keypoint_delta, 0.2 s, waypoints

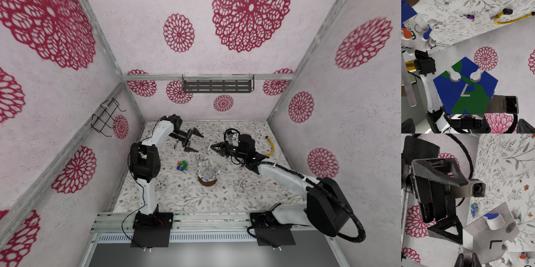R 66 572 376, -88 26 39, 34 93 15, 8. L -8 582 407, 90 38 -22, 33 -26 91, 93. Camera 799, 0 77 64, 100 0 0

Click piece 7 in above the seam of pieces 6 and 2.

R500500500503508502497492499 L502502499500501505497503497
